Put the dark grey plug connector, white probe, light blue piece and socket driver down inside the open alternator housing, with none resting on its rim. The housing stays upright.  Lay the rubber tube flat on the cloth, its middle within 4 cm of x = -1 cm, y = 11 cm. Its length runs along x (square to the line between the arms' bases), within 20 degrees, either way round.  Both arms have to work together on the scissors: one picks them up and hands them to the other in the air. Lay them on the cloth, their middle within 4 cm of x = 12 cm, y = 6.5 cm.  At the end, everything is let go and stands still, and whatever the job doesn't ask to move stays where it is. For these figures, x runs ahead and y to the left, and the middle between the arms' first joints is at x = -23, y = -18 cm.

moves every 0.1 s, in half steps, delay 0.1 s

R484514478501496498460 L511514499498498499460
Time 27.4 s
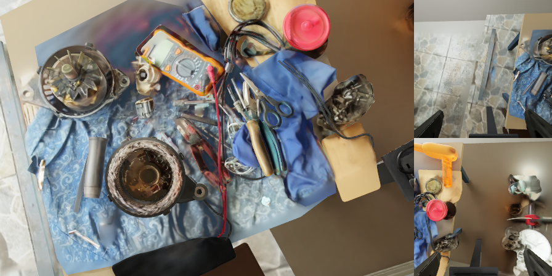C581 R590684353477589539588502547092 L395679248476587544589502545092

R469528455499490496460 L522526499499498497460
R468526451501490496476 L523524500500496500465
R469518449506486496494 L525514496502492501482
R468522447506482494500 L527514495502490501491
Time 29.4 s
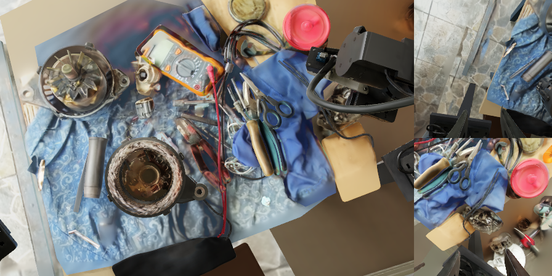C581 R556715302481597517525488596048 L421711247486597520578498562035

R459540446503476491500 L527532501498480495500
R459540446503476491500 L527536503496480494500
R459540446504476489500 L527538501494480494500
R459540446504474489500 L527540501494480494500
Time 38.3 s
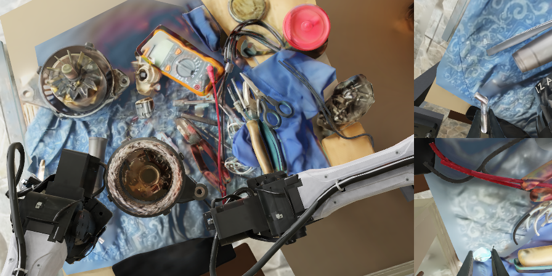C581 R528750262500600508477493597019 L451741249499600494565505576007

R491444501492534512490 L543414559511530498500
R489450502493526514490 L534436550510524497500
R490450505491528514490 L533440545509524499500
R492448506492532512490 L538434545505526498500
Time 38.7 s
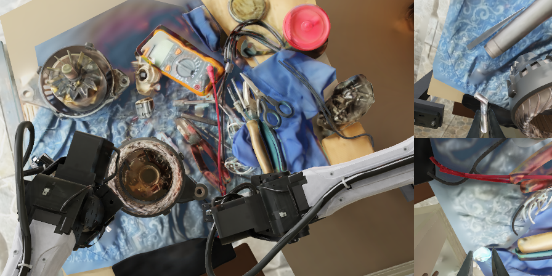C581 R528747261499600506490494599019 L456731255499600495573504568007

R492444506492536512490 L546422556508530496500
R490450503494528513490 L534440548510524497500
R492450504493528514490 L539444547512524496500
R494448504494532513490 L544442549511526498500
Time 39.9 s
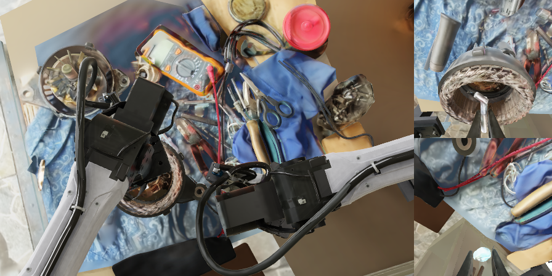C581 R526733261495600500542502591019 L473729273500600498594501535007

R495450509494532513490 L504562501500518500500
R495444509494536513490 L501576496500516500500
R493450508494528513490 L501554496497512501500
R493448508494532513490 L501526496497510501500
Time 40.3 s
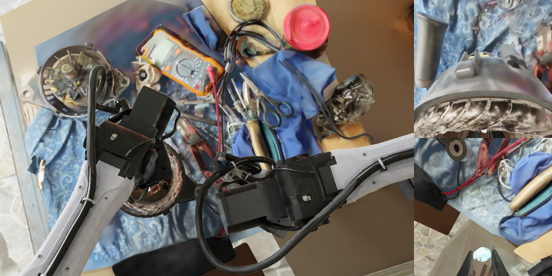C581 R526729261493600498554505584019 L473741273500600498595501530007

R493446508494536513490 L504504501500508500500
R489448507494536513490 L505496504503506499500
R487454508493532514490 L505496504503506499500
R486472510494534513490 L503496503503506499500
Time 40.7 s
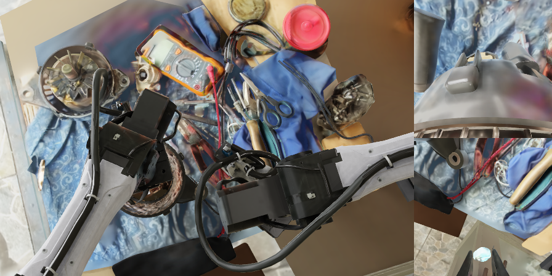C581 R525726260491600498566508575019 L473741272499600497596501529007

R488488511492538512490 L505496504503506499500
R486498510492538512490 L503496503
R492508512493536508490 L503496503
R502514513496530505490 L501496503
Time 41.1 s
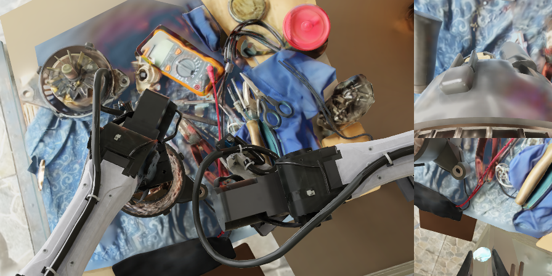C581 R521727260486599496577513562019 L474741273500600497596501526007

R502500513499522504490 L501496503
R504490514499514502490
R500480513501508503490
R498474512501506503490
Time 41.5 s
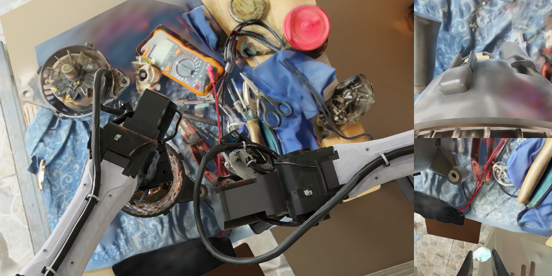C581 R521728260487599496582513556019 L474741273500600497597501526007

R492470512500504506490
R490476511500502506490
R495484513
R496488511
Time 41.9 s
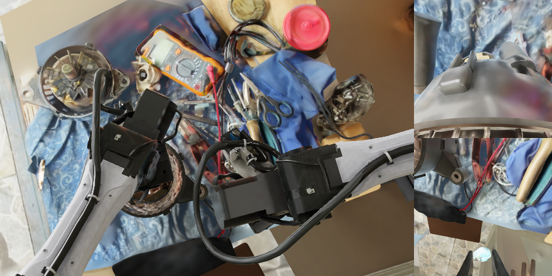C581 R520725260485599496582515555019 L474741273500600497597501526007

R499490510
R499492510
R499492510
R499492508
R500492506
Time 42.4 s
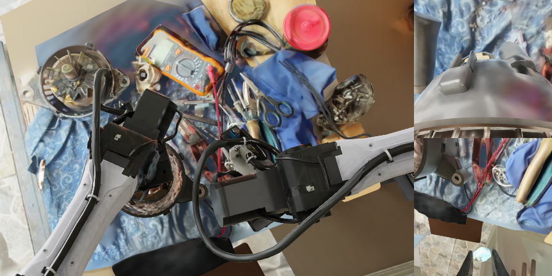C581 R520725261485599496582515555019 L474741273500600497597501526007

R501492504
R501492503
R501492503
R499492502
R499492502
R499494502
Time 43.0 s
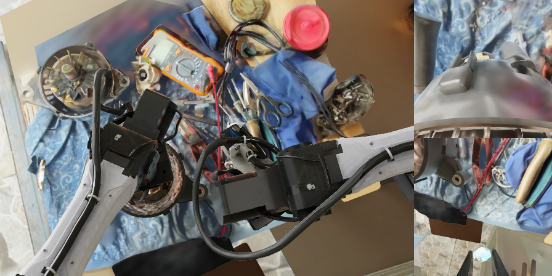C581 R520724261485599496582515555019 L474741273500600497597501526007

hold
hold
hold
hold
L500498500500500500515
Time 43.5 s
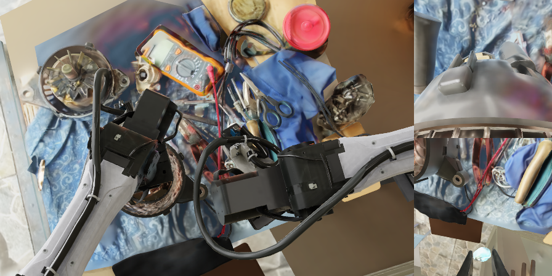C581 R520724262484599496582515555019 L474741273500600497597501526007

L501498503500500500515
L501498503500500500508
hold
hold
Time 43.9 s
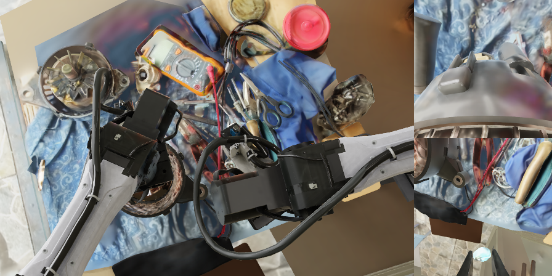C581 R520724262484599496582516555019 L474741273500600498597501526021

hold
L499472497
L500442500502502501500
L501444503
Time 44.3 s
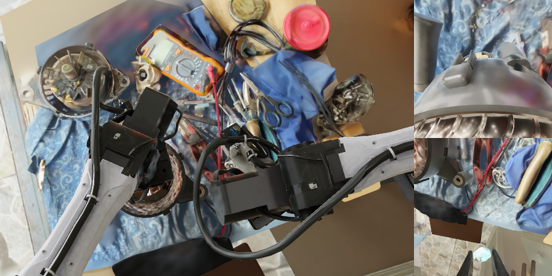C581 R520724262484599496582516555019 L474738273499600497597502526021

L494436504507506498500
L483428500504508499500
L478424503504510499500
R486484504 L457434508506512500500
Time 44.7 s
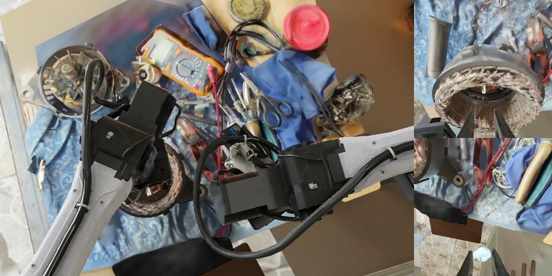C581 R520724262484599496582516555019 L474726272500600498597500522021

R470468507 L431448510506512500500
R460468505501500503490 L423464508504510501500
R442500510501500503490 L422486507506512502513
R430524514503500499490 L420502504506514502513
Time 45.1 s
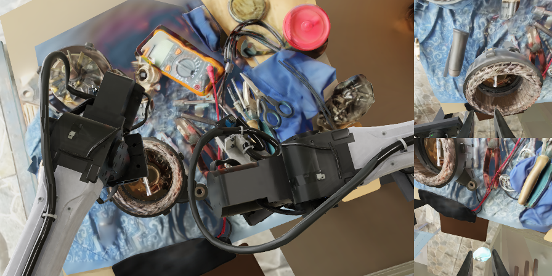C581 R514713263478597495581521554019 L464719274501600502598498519027

R418532518503500499490 L412518497501514504507
R443534512 L434524490496512505500
R443534512503498499490 L436536489494514504500
R434534513502498501490 L432542489496514505500
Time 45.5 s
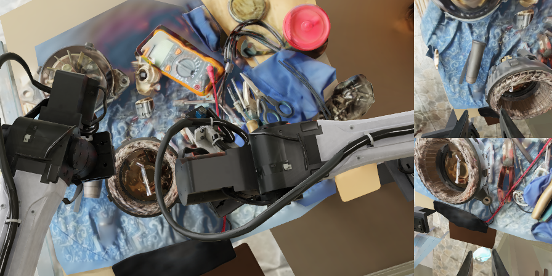C581 R503713266474597496581524553019 L454720276502600505599498514034

R418536516504498501490 L417546489496514505500
R443544512 L437536487497510503500
R441552512503496497490 L441538486497512503500
R433552511502498501490 L439544487497512503500
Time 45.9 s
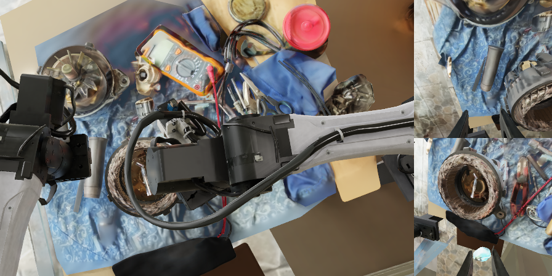C581 R492714268469595496580528554019 L444725277501600507600498510034

R418556516501498503490 L427554485497514503500
R443556512 L444544483495510502500
R448570510501498496490 L450550481493512502500
R443578506502498501490 L448558484496514501500
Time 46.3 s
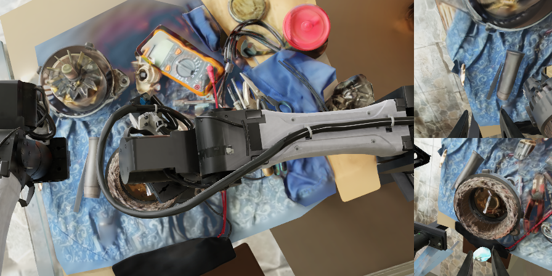C581 R481716271465594497578531553019 L435730278501600508600499505034

R432584506501498504490 L443568481496512501500
R449580506 L455558476492510499500
R466582505 L474558476490510499500
R475578500 L486560480492506499500
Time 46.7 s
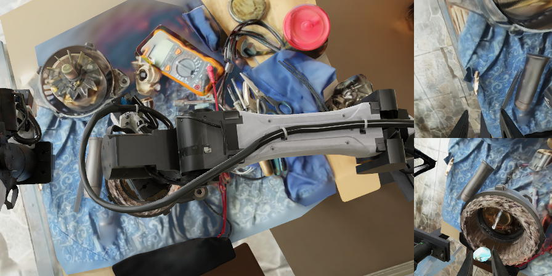C581 R473723272461592497577535554019 L428736278500599511600500501034

R480578497 L488564479490504499500
R486586497501498492490 L488564475486502497500
R494596498501498485490 L488560475486500497500
R500590500501498484490 L490560473486500497500
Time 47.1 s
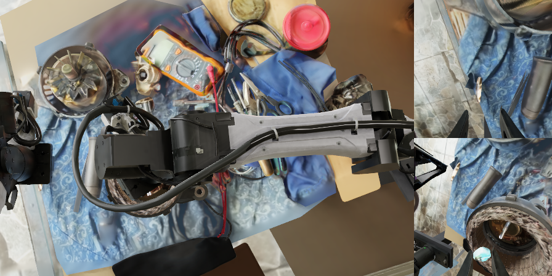C581 R469726272457590497575538554019 L427740279499599513600501499034

R500582500501498485490 L492558474486500497500
R498582499500500487490 L492556474486500497500
R496584499500500487490 L490556473484500497500
R501586498501500485490 L491556471484500497500
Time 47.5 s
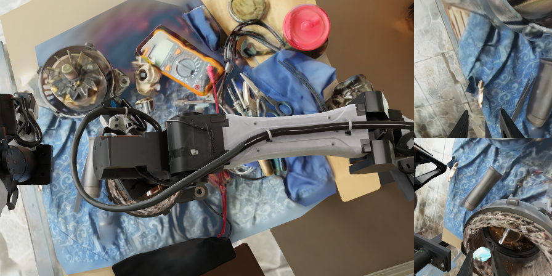C581 R468728272457590497575538554019 L426743279499599513600501498034

R503582499501500485490 L493550472486500497500
R504578499501500485490 L495544473487500495500
R506576500501500485490 L495540473487498495500
R506574500501500485490 L496540475487498495500
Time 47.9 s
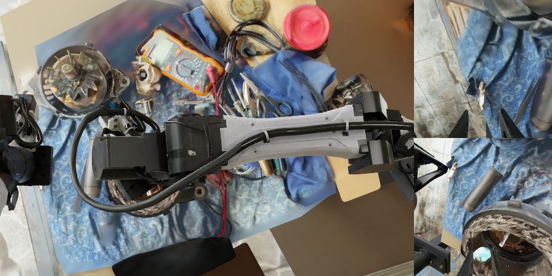C581 R467729272456590497575538554019 L426745278499599513600501498034

R509574499501500485490 L496538475486498497500
R507562498500500487490 L496538473486498497500
R504538499501500492490 L497532478488498498500
R501512498 L498518487494500498500
